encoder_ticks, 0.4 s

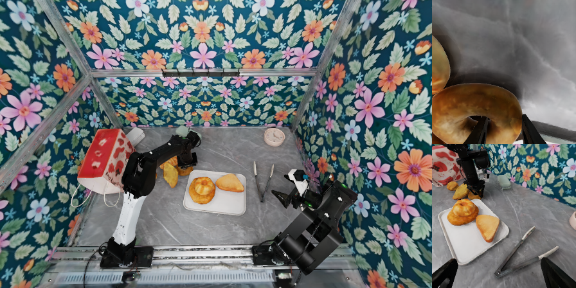R joints -52 72 50 -85 -70 -108, 216 -320 214, 66 67 -35, 71 -71 -1, 92. L joints -28 134 108 -57 -3 -41, 428 89 23, 12 0 -99, 21 -98 2, 37. Camera -115 -55 884, 63 -1 -77, -1 -100 0
1452,2866,2614,1086,1250,819,92,1734,3571,3281,1397,2014,1587,37

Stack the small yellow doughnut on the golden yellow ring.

1452,2866,2614,1086,1250,819,93,1733,3571,3276,1397,2012,1587,22
